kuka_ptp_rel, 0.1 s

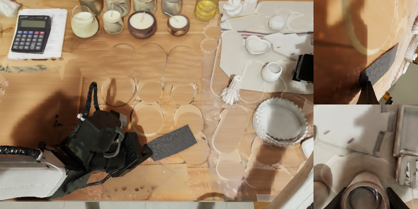R joints -33 125 87 -24 -9 -16, 444 -483 31, 48 -13 -87, -27 -96 -1, 59. L joints -40 95 23 25 20 -70, 222 -40 12, 27 -68 -68, 26 -63 73, 0. Camera 34 -65 626, 47 0 -88, 0 -100 0

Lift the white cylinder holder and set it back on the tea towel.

R: PTP_REL {A1 0.04, A2 -0.01, A3 -0.13, A4 0.09, A5 -0.10, A6 0.11}
R: GRIP(46.8)
L: GRIP(0.4)
